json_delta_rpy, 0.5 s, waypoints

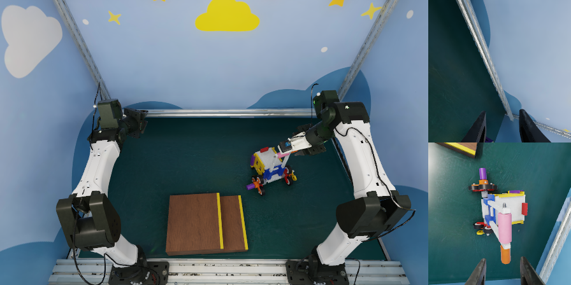R 343 -241 275, 24 28 -93, 89 31 33, 40. L 483 311 295, 84 -26 -47, 42 -22 88, 35. Camera -126 36 892, 63 1 -78, 0 -100 -1

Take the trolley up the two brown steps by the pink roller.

{"right": {"position": {"x": 4.1, "y": 13.1, "z": -5.8}, "rotation": {"roll": 3.9, "pitch": 0.7, "yaw": 3.0}, "grip": 0.44}, "left": {"position": {"x": -0.2, "y": 0.0, "z": -0.1}}}
